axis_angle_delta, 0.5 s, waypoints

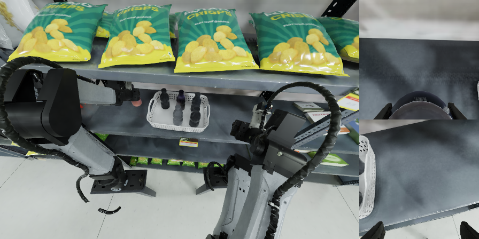R 158 -288 163, 74 -22 -63, -33 -94 -6, 81. L 443 232 107, 80 -4 -60, -6 -100 -1, 56. Camera -85 -2 561, 59 -4 -81, -4 -100 2

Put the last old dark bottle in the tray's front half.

right position: 0.0 0.0 0.0; gripper: 8.1
left position: -3.2 -2.5 5.3; rotation: 0.23 -0.95 0.22 19.8; gripper: 1.5
